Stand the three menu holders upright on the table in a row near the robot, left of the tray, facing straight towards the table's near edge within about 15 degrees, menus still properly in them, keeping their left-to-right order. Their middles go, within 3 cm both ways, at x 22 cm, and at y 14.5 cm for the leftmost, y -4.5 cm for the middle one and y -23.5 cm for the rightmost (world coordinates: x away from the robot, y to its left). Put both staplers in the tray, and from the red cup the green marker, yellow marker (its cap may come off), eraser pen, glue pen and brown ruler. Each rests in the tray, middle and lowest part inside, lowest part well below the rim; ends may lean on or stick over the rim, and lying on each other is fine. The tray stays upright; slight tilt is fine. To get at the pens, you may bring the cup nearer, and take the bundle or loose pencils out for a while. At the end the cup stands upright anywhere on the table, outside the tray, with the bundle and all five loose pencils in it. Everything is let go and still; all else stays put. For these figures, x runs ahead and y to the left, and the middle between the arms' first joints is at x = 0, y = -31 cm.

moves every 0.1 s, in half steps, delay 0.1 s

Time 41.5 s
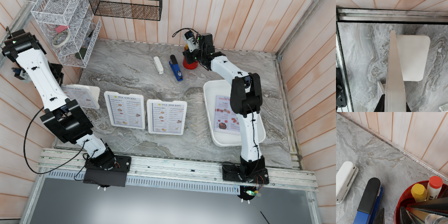C563 R526704444455557569584499555019 L399669362491599507510494599014

R498502498 L492568459472504487490
R498502498 L493560471477504490490
L496558478479504492490
L496556482481504492490
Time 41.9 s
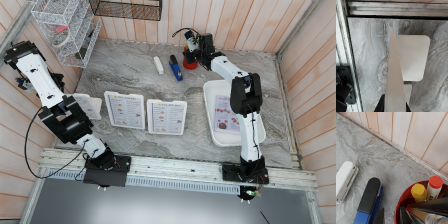C563 R526704444455557569584499555019 L398677358496600499510502599014

L496550484483504494490
L495540488485502495490
L495538488485502495490
L497534488485502495490
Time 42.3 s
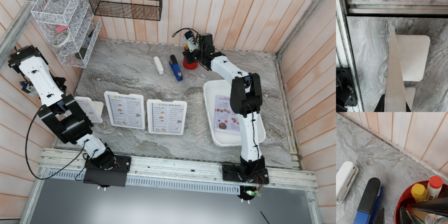C563 R526704444455557569584499555019 L398682358497600497511503599014

L499532486485502495490
L500530496485502493514
L503526508485502493500
L504526518485502493514
